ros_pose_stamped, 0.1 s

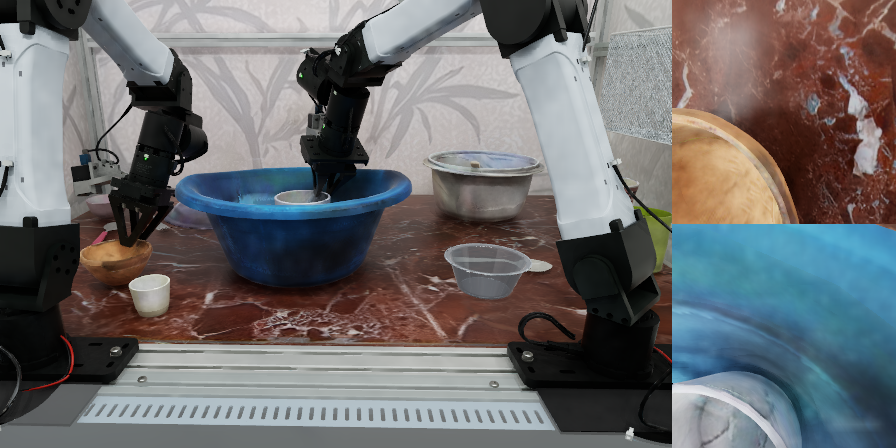R 370 14 105, 39 24 -89, 40 -92 -8, 21. L 252 303 55, -23 28 -93, 97 -1 -25, 36. Camera -438 -30 303, 95 3 -31, 3 -100 0
right_pose: {position: {x: 0.3698, y: 0.0142, z: 0.1054}, orientation: {x: -0.953, y: -0.188, z: -0.223, w: 0.084}}
right_gripper: {position: 0.0207}
left_pose: {position: {x: 0.2517, y: 0.3032, z: 0.0552}, orientation: {x: -0.711, y: -0.679, z: -0.013, w: 0.185}}
left_gripper: {position: 0.0360}

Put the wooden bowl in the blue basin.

right_pose: {position: {x: 0.3668, y: 0.0112, z: 0.0975}, orientation: {x: -0.956, y: -0.189, z: -0.212, w: 0.076}}
right_gripper: {position: 0.0208}
left_pose: {position: {x: 0.2515, y: 0.3072, z: 0.0473}, orientation: {x: -0.707, y: -0.682, z: -0.015, w: 0.187}}
